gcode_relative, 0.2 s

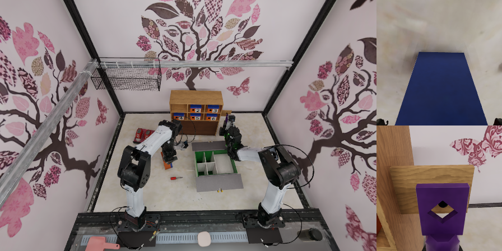R 501 -185 174, 99 -6 -12, -6 -100 0, 20. L 314 180 103, -4 15 -99, -94 -34 -1, 93. Camera -112 77 890, 64 -2 -77, -2 -100 1

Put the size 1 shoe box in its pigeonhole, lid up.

T1 G91 G1 X0.0 Y0.0 Z0.0 A0.0 B0.0 C0.0 S15.3
T2 G91 G1 X-0.1 Y0.6 Z-0.4 A0.2 B0.2 C-0.1 S93.6
